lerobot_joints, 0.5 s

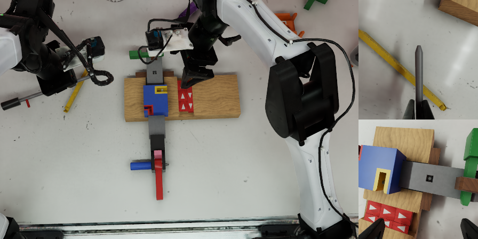R joints 25 138 120 -76 -29 -77, 379 -43 59, -24 41 -88, 96 22 -17, 92. L joints -11 107 75 -51 12 57, 348 200 54, 6 -23 -97, -93 -38 4, 7. Camera 0 0 854, 31 -5 -95, -3 -100 4
{"right_j1.pos": 24.6, "right_j2.pos": 138.2, "right_j3.pos": 119.9, "right_j4.pos": -76.0, "right_j5.pos": -29.2, "right_j6.pos": -77.0, "right_grip.pos": 100, "left_j1.pos": -11.0, "left_j2.pos": 107.5, "left_j3.pos": 74.6, "left_j4.pos": -51.4, "left_j5.pos": 12.4, "left_j6.pos": 56.7, "left_grip.pos": 8}

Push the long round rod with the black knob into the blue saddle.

{"right_j1.pos": 24.6, "right_j2.pos": 138.2, "right_j3.pos": 119.9, "right_j4.pos": -76.0, "right_j5.pos": -29.2, "right_j6.pos": -77.0, "right_grip.pos": 100, "left_j1.pos": -25.8, "left_j2.pos": 99.1, "left_j3.pos": 65.0, "left_j4.pos": -48.1, "left_j5.pos": 13.9, "left_j6.pos": 61.4, "left_grip.pos": 0}
